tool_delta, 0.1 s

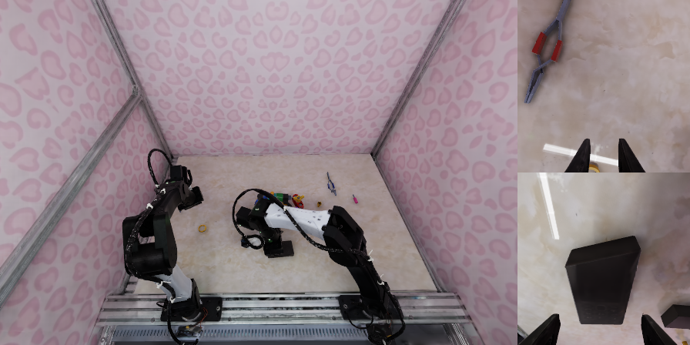R 58 814 336, 27 96 2, -7 0 100, 68. L -281 781 517, 4 90 42, 92 -20 35, 25. Camera 872, -1 75 66, 100 1 0

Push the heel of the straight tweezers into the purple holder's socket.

R500500500500500500499 L517472517500505523501
